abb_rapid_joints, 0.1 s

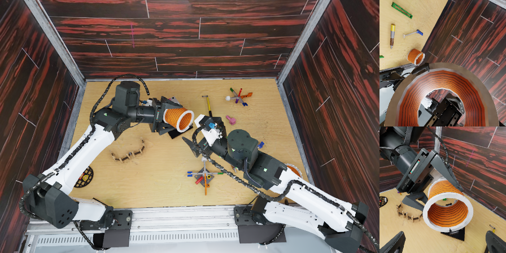R joints 54 53 53 -12 8 -6, 225 -44 346, 69 69 -21, 72 -68 13, 92. L joints -27 82 76 -26 50 -92, 290 14 320, 14 -93 -35, 52 -24 82, 77. Camera -108 -8 936, 50 -3 -86, -3 -100 1
T_ROB_R: MoveAbsJ [53.6,53.3,53.2,-11.8,8.2,-6.0], vmax, fine, tool0;
T_ROB_R: g_MoveTo 92.4;
T_ROB_L: MoveAbsJ [-27.1,82.3,75.9,-26.1,49.5,-92.2], vmax, fine, tool0;
T_ROB_L: g_MoveTo 77.2;

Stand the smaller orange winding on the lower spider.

T_ROB_R: g_MoveTo 93.1;
T_ROB_L: MoveAbsJ [-27.5,81.1,76.7,-27.3,51.0,-92.6], vmax, fine, tool0;
T_ROB_L: g_MoveTo 36.9;
